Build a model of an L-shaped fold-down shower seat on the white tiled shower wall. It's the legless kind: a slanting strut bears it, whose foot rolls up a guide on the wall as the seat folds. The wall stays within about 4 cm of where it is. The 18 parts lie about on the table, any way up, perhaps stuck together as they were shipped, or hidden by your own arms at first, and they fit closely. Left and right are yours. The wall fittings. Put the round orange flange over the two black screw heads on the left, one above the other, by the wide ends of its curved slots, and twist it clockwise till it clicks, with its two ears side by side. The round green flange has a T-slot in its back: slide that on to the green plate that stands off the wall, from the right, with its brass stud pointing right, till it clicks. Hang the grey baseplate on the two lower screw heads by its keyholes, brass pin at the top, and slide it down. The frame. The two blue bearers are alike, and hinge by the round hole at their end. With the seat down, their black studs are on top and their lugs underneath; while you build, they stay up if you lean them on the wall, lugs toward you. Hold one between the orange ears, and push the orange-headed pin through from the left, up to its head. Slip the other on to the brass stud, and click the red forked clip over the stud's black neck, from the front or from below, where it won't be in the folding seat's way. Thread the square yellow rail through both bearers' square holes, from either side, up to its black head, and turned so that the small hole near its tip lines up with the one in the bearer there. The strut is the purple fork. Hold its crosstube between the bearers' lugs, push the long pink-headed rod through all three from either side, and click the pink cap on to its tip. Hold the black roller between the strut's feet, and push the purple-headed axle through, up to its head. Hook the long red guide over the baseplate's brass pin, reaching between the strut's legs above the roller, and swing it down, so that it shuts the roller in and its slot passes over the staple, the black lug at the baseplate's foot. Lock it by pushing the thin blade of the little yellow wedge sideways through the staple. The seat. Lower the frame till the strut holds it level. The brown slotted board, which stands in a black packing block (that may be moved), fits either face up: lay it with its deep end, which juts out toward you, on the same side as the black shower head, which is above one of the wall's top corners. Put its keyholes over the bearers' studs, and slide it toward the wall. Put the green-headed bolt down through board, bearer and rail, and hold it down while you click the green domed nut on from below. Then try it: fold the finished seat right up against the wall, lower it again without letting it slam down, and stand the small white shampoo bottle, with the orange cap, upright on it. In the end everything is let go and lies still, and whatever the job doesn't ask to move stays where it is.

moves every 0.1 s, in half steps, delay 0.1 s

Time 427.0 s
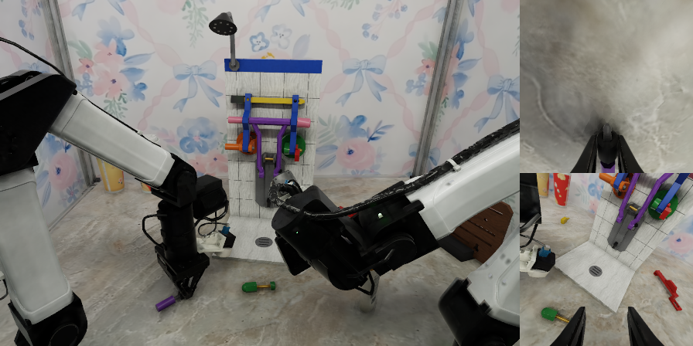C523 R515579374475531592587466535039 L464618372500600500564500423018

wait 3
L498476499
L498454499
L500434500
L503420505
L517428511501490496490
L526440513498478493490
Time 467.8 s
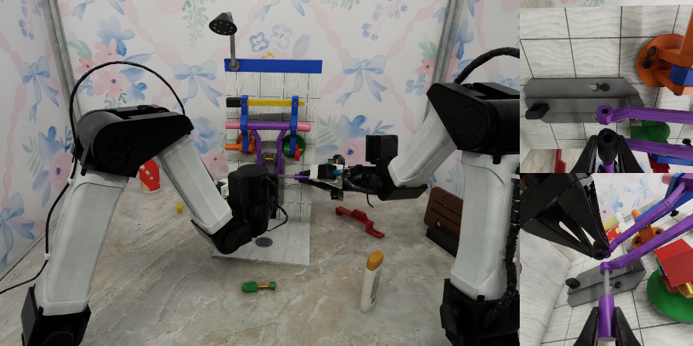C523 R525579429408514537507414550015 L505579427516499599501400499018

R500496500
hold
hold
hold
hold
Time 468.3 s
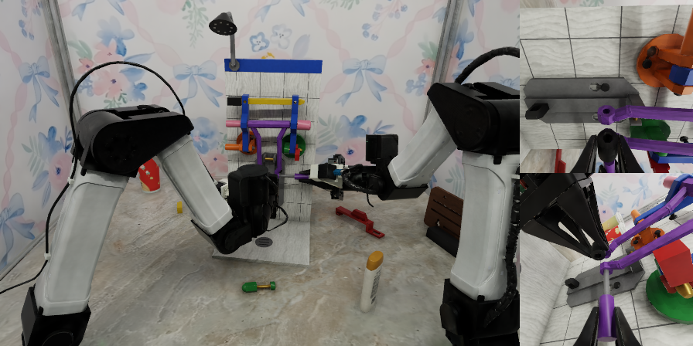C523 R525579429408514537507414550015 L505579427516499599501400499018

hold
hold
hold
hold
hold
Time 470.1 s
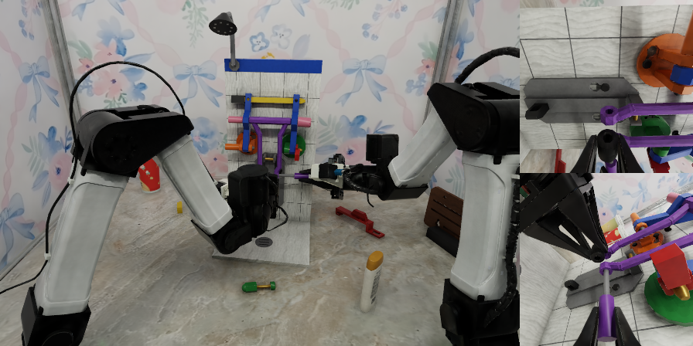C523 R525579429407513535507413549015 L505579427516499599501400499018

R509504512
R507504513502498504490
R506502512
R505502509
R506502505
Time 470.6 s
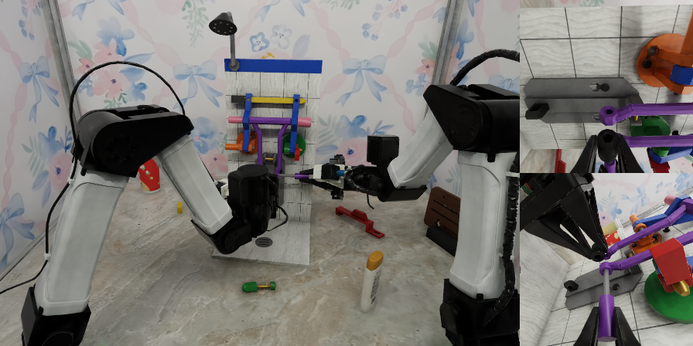C523 R525579430406511533507413549015 L505579427516499599501400499018

R505502504
R505502504
R503502502
hold
hold
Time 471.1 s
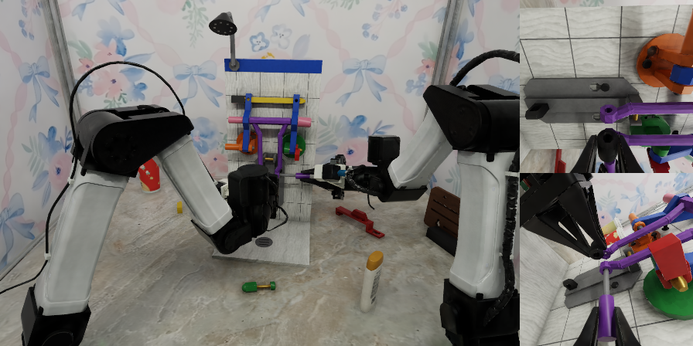C523 R526579430407510534508413549015 L505579427516499599501400499018

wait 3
R497504500
R497504500
R497506500
R498506499
R497508498
R497506498
R497508498
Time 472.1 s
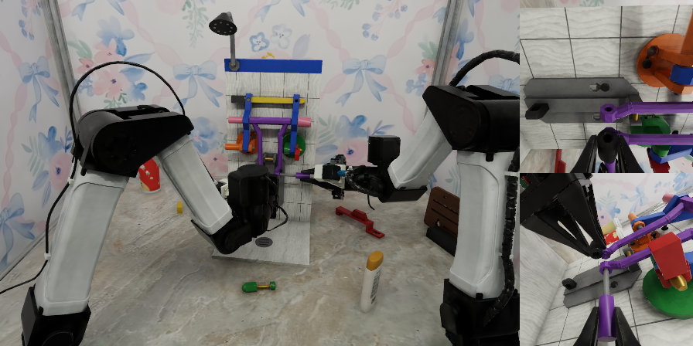C523 R526579431407510535508412548015 L505579427516499599501400499018

R497506498
R497506498
R497506498
R497506498
R497506498
R497506498
R498506499
R497506498
R497506498
R498506499
R500506497
R500506497
R500506497
R501506498
R501506498
R500506497
R500506497
R500506497
R501506498
R500506497
R500506497
R500506497
R501506498
R501506498
R500506497
R500506497
R500506497
R500504500
R500504500
R500504500
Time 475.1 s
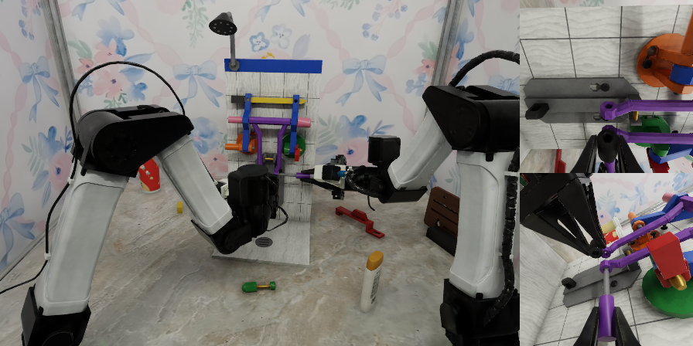C523 R526579430407510535508412547015 L505579427516499599501400499018

R500504500 L498500506
R500504500 L497500510
R500504500 L497500510
L499500512
L501502511
L501504508
L501506506
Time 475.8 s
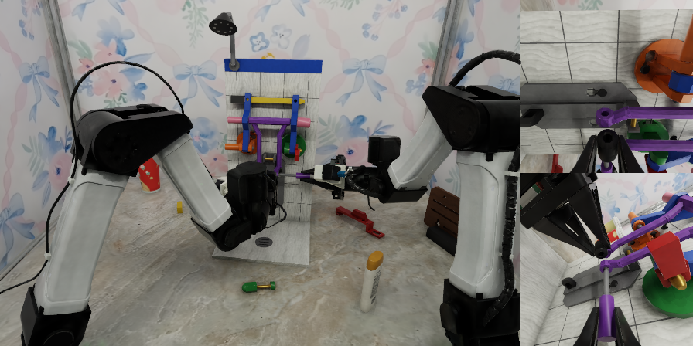C523 R526579430407510535508412548015 L504578429515499599500400499018

L500508503
L502508501
L502508501
L502504501
hold
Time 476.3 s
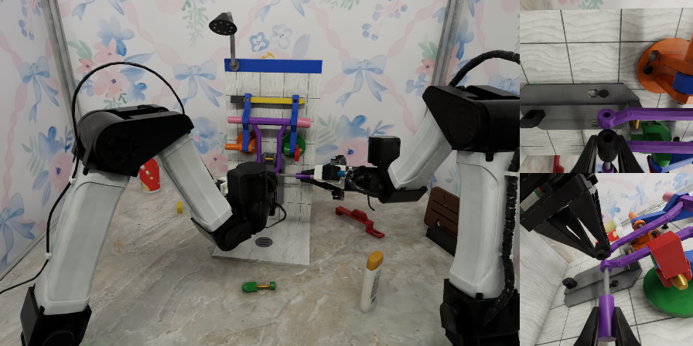C523 R526579430407510535508413548015 L504579430516499599501400499018

hold
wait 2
R496500499 L501500506
R491500498500498500490 L501498511
R493500499 L503500515
R493500499 L503502515
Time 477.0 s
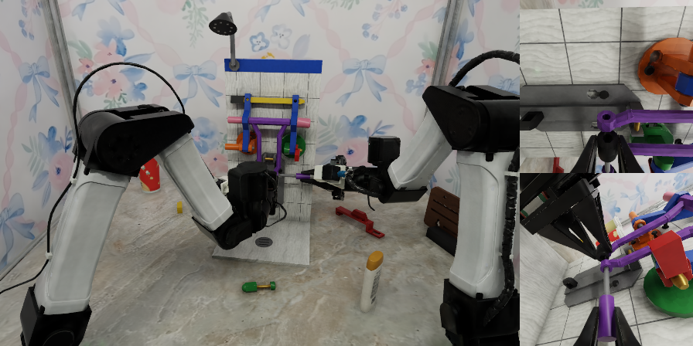C523 R526579430407510535508413548015 L504579431515499599500400499018

R493500499 L503504515
R493500499 L503504515
R496500499 L503502510
R494500498 L502502504
R494500495
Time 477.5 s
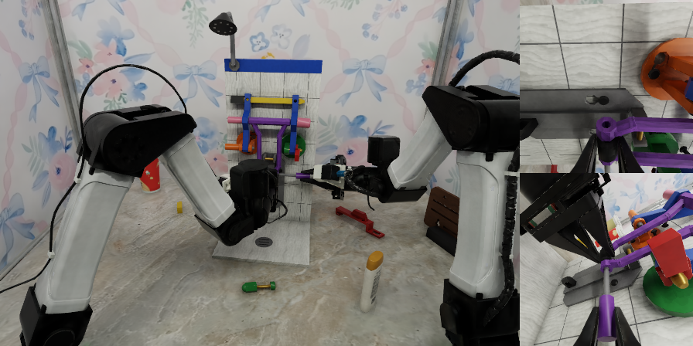C523 R526579431407510536509413548015 L505579433515499599500400499018

R494500495
R495500496
R497500495
R497500495
R497502495
R500500500500500500490 L500500500
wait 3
R497500500
R494500501
R492500501
R492500501
R492500501
R492500501
R492500501
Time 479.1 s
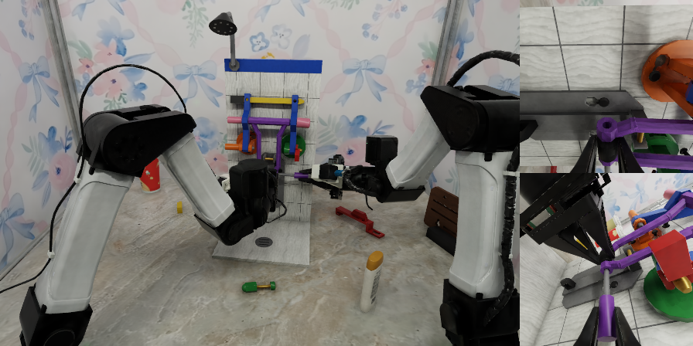C523 R525579431407511536509413548015 L504579434515499599500400499018

R492500501
R493500499
R493500499
R493500499
R494500501
R494500501
R494500501
R496500499
R496500499
R497500498
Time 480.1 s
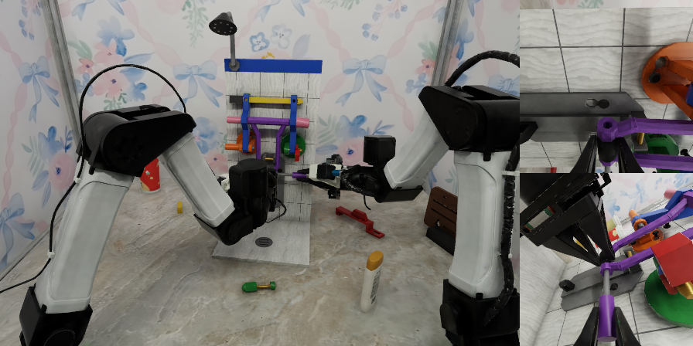C523 R524579432407510536509413548015 L504579434515499599500400499018

hold
hold
L500500500500500500509
hold
hold
hold
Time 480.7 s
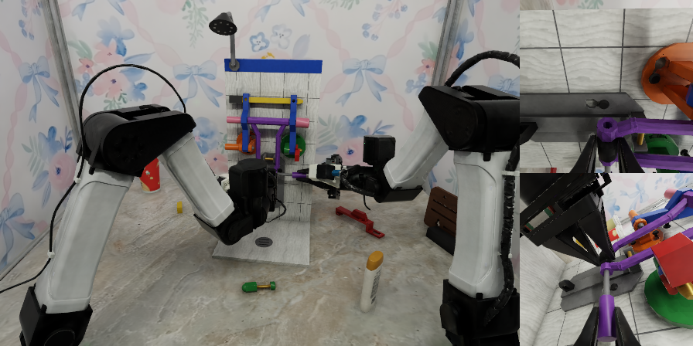C523 R524579432407510536509413548015 L504579434515499599500400499018

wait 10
L500500500500502500500
L500500500500504500500
L500500500500506500500
L504500498500510500500
L507500495500512500500
L507500495500514500500
L507498495501514498500
L508498496501514498500
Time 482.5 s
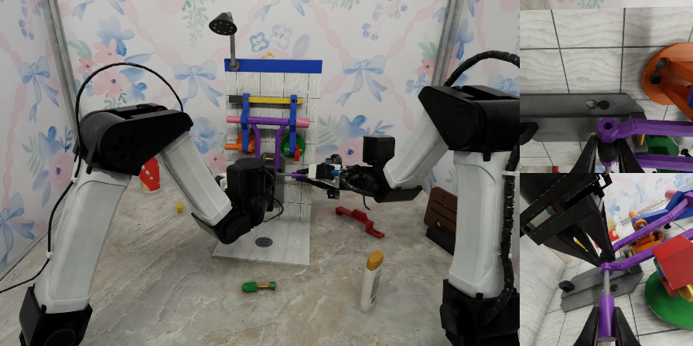C523 R523579432407510536509413548015 L504579434518500598501400500018

L508498496501512498500
L505498497501510498500
L505498497501508498500
L505498497501506498500
L504498495
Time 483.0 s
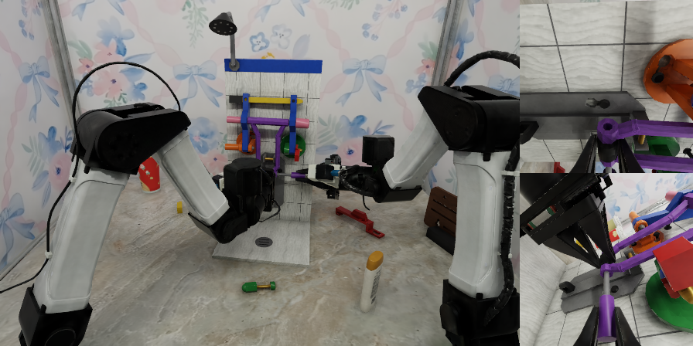C523 R523579431407511536508413548015 L504579434522500598501400500018

L502498497
hold
hold
hold
hold
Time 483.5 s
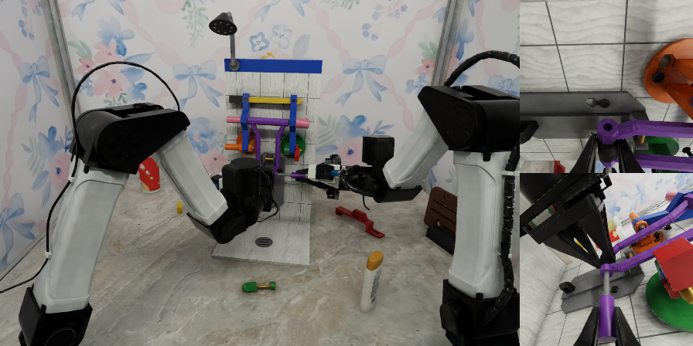C523 R523579431407510535509413548015 L504579434523500597501400500018

R500500503
R499500502
R496500502
R493500502
R493500502
R490500503
R490500503
R489500504
R489500504
R489500504
R489500504
R489500504
R490500503
R490498503
R490500503
R490500503
R492500504 L500498500501500498514
R490500503
R495500506 L497498500500498500496
R500500510 L494500501500496500495
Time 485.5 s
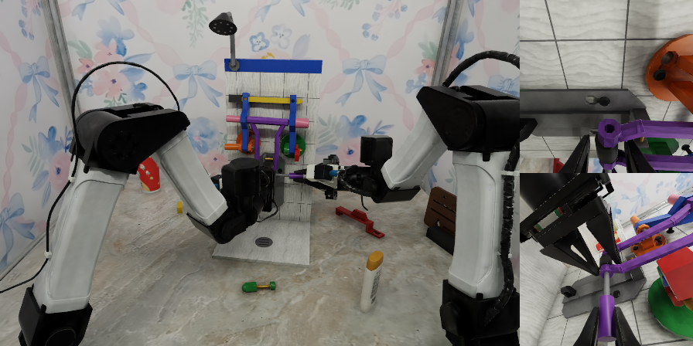C523 R522579431406510534508413548015 L505579434525500597500400500027

R500500510 L494500501500496500495
R504500511 L493504502
R514498518501508498490 L494502501
R514498518501508498490 L496504502
R515498517501508498490 L496502502
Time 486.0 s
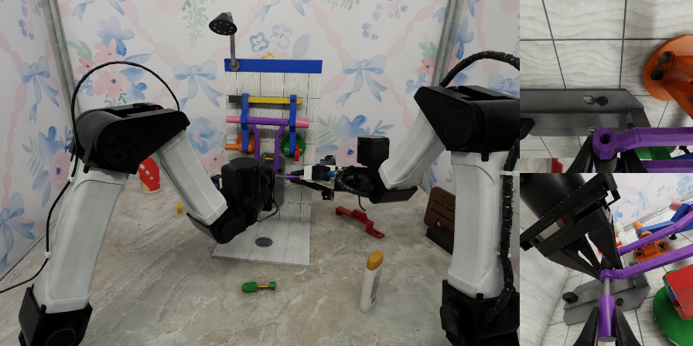C523 R519579429406510531507413549015 L505579434525499597499400499023

R513498516503508500490 L497502500
R510498513503506500490 L497502500
R509498512503506500490 L497502500
R509498512503506500490 L497502500
R508498509503506500490 L497502500
R508498509503506500490 L497502500
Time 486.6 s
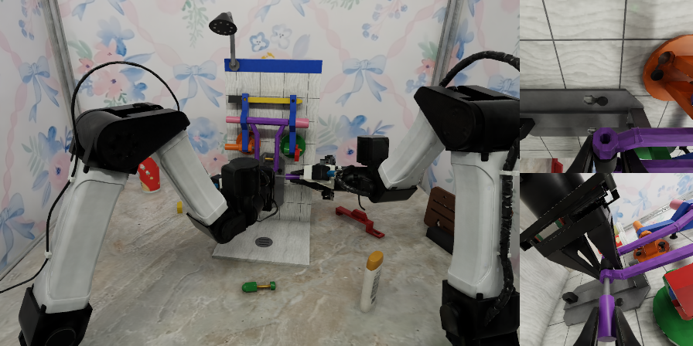C523 R520579430406510531507413549015 L505579434525499597499400499023

R508498509 L497502500
R507498508 L496502502
R503498505 L496502502
hold
R497496495
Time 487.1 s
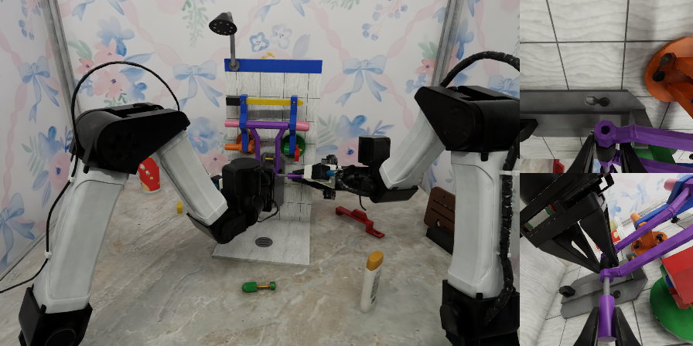C523 R521580433408511537509413548015 L504580434523501597501400501022

R493494489502494501490 L503496500
R490488484503490502490 L504490498
R490486484503492502490 L504490498
R491488485503492502490 L504490498
R493488487503492502490 L504490498
R494488488503492502490 L504490498
R496488489503494502490 L503492500
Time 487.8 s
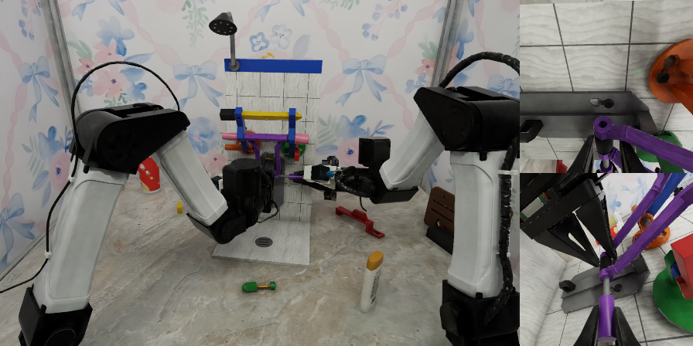C523 R522581433408512538509413549015 L504580434523501597501400501022

R496488489503494502490 L503492500
R496490489502494501490 L502494501
R496490489502494501490 L503494500
R496492489 L503496500
R495492491 L503496500
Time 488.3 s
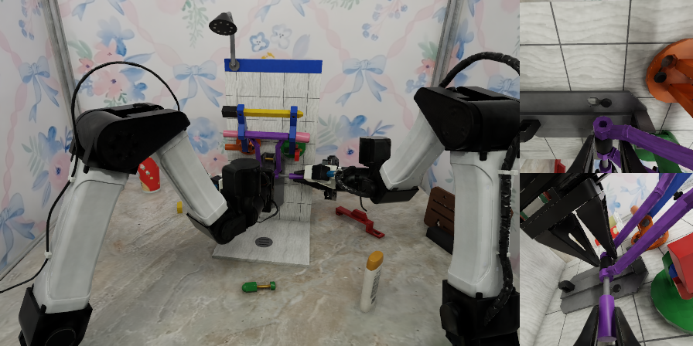C523 R522581433408511538509413549015 L504580434523500597500400500022

R495492491 L502496501
R495494491
R496496492
R496498492
R496498492
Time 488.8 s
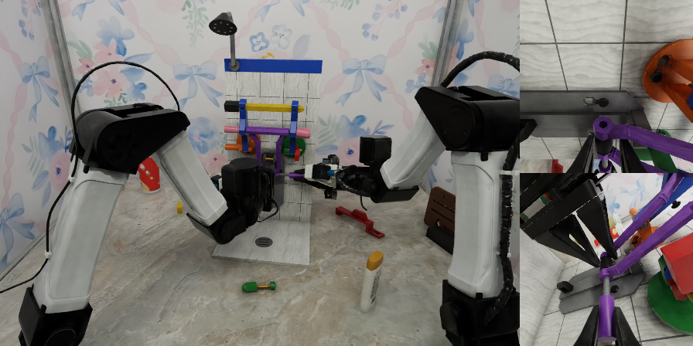C523 R522580433408511537509413548015 L504579434523499597499400499022

R495498493
R495500493
R495500493
R495498493
R495500493 L499504482
R495498493 L496506463
R495498493 L493506467
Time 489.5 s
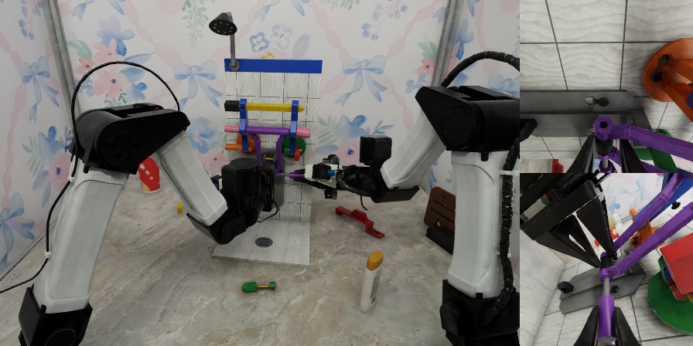C523 R521580431407511534508413549014 L504580433524500597500400500022

R499498504 L484500465
R506500518503512500490 L476500469
R510506526501516498490 L470506467
R512504530502518497490 L477506474
R511504529501518498490 L480504480
